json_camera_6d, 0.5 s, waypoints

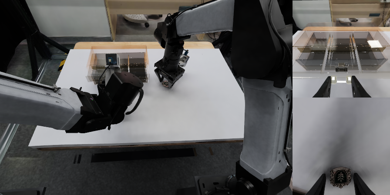R 84 -63 594, -4 58 81, 70 60 -40, 48. L -99 -61 492, -10 -54 83, 100 -5 9, 35. Camera 460, 3 -57 -82
{"right": {"position": [0.084, -0.063, 0.594], "rotation": [0.718, -0.549, 0.429, 0.695, 0.600, -0.395], "gripper": 0.048}, "left": {"position": [-0.099, -0.061, 0.492], "rotation": [0.008, -0.839, -0.544, 0.995, -0.046, 0.087], "gripper": 0.035}}

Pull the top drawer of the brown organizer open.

{"right": {"position": [0.084, -0.063, 0.594], "rotation": [0.718, -0.549, 0.429, 0.695, 0.600, -0.395], "gripper": 0.048}, "left": {"position": [-0.098, -0.042, 0.480], "rotation": [0.015, -0.846, -0.532, 0.996, -0.035, 0.083], "gripper": 0.033}}
